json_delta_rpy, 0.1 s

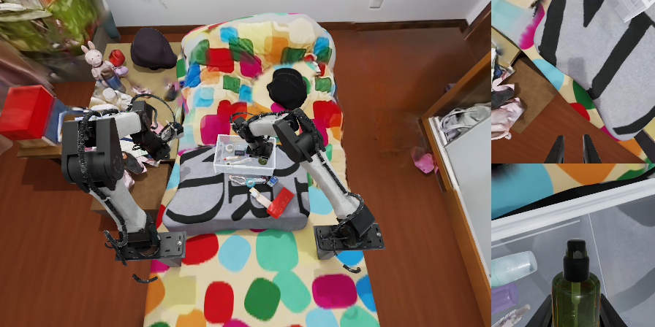R 388 -80 31, 9 -30 -95, -36 -90 25, 38. L 325 300 174, 11 -16 -98, -77 -64 1, 17. Camera -174 21 996, 48 -2 -88, -4 -100 0

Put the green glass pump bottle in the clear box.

{"right": {"grip": 0.54}, "left": {"grip": 0.17}}
